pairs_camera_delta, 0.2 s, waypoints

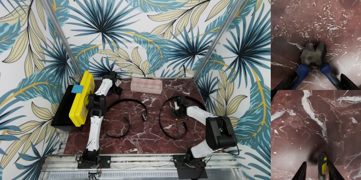R 322 205 952, 0 36 93, 100 5 -2, 37. L -174 21 1082, 10 41 91, 91 33 -25, 84. Camera 891, 2 -61 -79

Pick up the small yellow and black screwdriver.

R: position x=+4 y=+4 z=+2 rotation rx=+0.1 ry=-0.3 rz=-0.4 grip=-13 | L: position x=+1 y=-1 z=+2 rotation rx=+0.6 ry=+0.1 rz=+0.5 grip=-12
